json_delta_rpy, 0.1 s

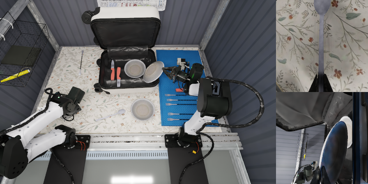R 369 -210 171, 53 84 -6, 9 -13 -99, 5. L 157 336 52, 28 43 -86, 70 -70 -12, 9. Camera -179 -47 827, 52 -1 -86, -1 -100 1

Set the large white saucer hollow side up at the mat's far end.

{"right": {"position": {"x": 0.7, "y": -2.5, "z": 10.7}, "grip": 0.00}, "left": {"grip": 0.00}}
